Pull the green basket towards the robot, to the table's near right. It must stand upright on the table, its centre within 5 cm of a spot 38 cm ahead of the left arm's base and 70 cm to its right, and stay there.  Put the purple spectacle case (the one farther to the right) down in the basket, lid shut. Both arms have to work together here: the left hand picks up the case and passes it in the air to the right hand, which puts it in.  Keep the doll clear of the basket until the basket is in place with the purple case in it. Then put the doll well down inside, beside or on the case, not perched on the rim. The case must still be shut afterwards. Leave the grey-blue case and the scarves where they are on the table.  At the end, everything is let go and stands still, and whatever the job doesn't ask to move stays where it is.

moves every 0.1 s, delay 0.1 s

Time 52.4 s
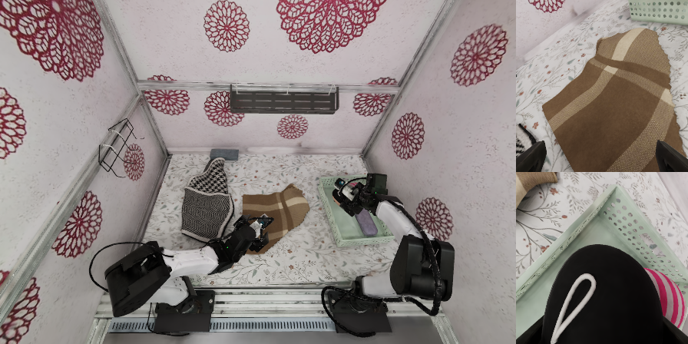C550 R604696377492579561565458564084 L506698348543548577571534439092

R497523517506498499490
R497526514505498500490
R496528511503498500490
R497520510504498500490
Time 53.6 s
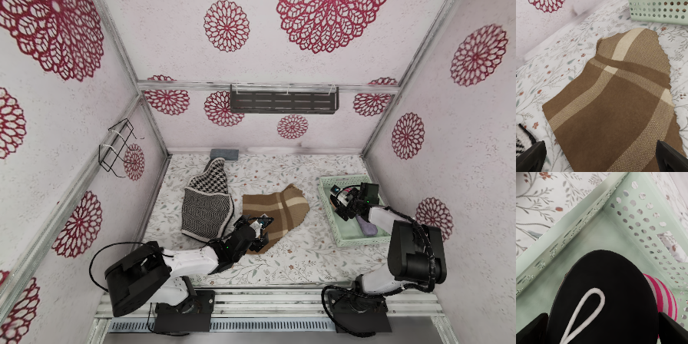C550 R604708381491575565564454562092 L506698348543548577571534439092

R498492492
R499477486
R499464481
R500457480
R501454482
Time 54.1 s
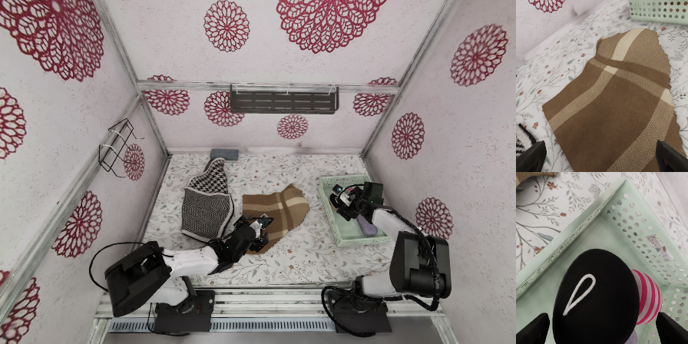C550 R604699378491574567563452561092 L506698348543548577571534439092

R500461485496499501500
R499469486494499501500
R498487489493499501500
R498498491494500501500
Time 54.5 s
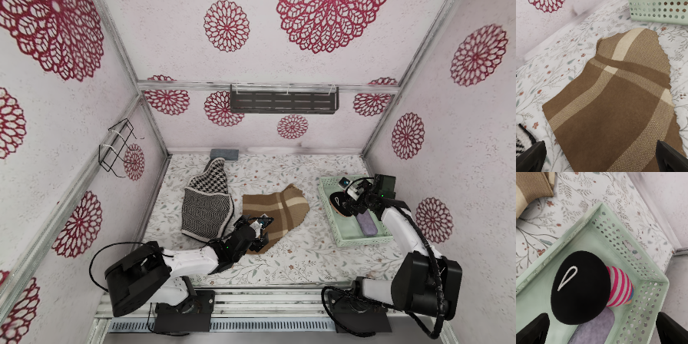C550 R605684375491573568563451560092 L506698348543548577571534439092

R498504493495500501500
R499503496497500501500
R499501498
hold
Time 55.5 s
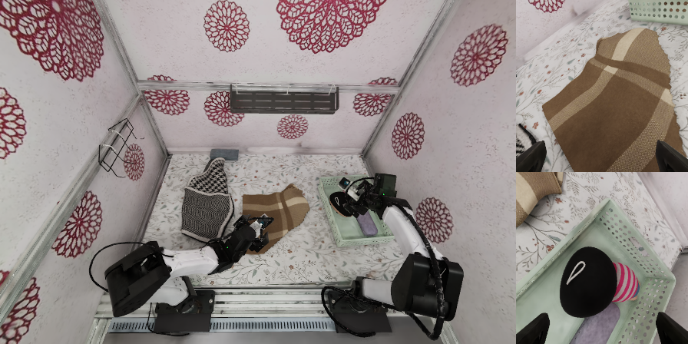C550 R604685373490576565563454563092 L506698348543548577571534439092

R500498501
R500497502
R500498502
R500499501
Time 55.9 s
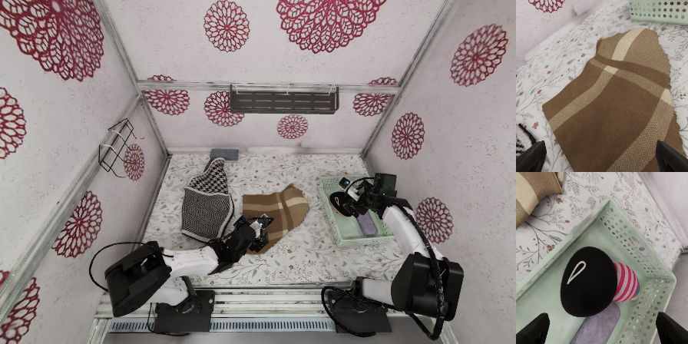C550 R604685373490576565563454563092 L506698348543548577571534439092

R500499501
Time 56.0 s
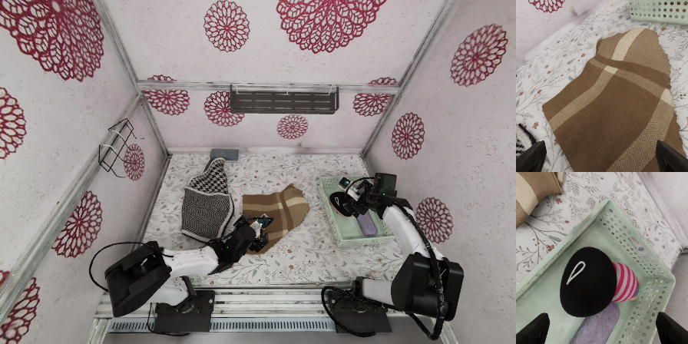C550 R604685373490576565563454563092 L506698348543548577571534439092

done
